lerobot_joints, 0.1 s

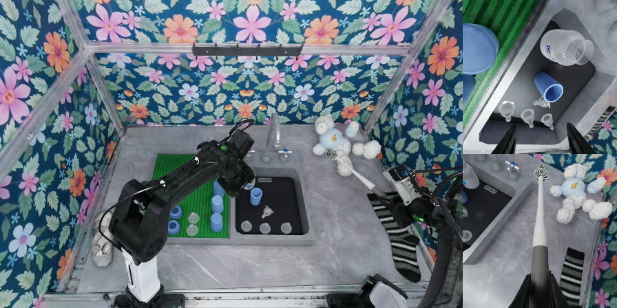R joints -39 51 56 -61 -38 -57, 230 -354 244, 71 20 -68, 43 -88 20, 19. L joints -37 104 87 -51 8 -74, 327 36 147, 20 -32 -93, 55 -75 37, 51. Camera -116 86 856, 63 -2 -77, -1 -100 1
{"right_j1.pos": -39.1, "right_j2.pos": 50.6, "right_j3.pos": 56.3, "right_j4.pos": -60.6, "right_j5.pos": -38.0, "right_j6.pos": -57.1, "right_grip.pos": 19, "left_j1.pos": -36.9, "left_j2.pos": 104.0, "left_j3.pos": 87.4, "left_j4.pos": -51.5, "left_j5.pos": 7.8, "left_j6.pos": -74.3, "left_grip.pos": 53}

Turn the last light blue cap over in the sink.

{"right_j1.pos": -39.1, "right_j2.pos": 50.6, "right_j3.pos": 56.3, "right_j4.pos": -60.6, "right_j5.pos": -38.0, "right_j6.pos": -57.1, "right_grip.pos": 0, "left_j1.pos": -42.7, "left_j2.pos": 102.5, "left_j3.pos": 82.7, "left_j4.pos": -42.9, "left_j5.pos": -6.4, "left_j6.pos": -69.5, "left_grip.pos": 54}
